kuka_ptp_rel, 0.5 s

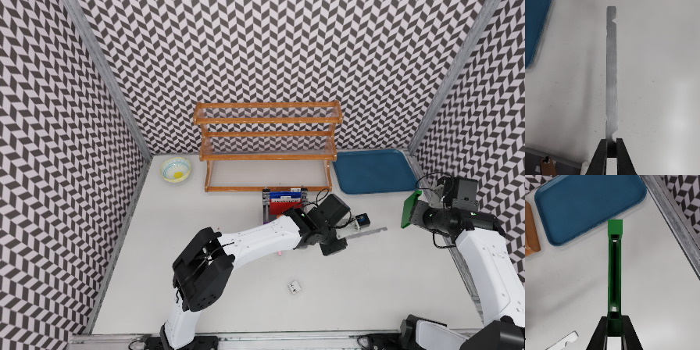R joints -15 67 57 -45 -4 12, 303 -375 176, 57 -8 -82, -38 -91 -17, 13. L joints -59 114 91 -28 5 21, 264 -152 124, 23 -58 -78, -97 -21 -14, 10. Camera -104 64 875, 64 1 -77, -1 -100 -2

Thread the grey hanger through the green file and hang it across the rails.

R: PTP_REL {A1 1.61, A2 -3.53, A3 -1.15, A4 -6.44, A5 -8.12, A6 -8.20}
R: GRIP(0.0)
L: PTP_REL {A1 5.92, A2 -15.82, A3 -16.32, A4 3.04, A5 5.97, A6 14.24}
L: GRIP(0.0)
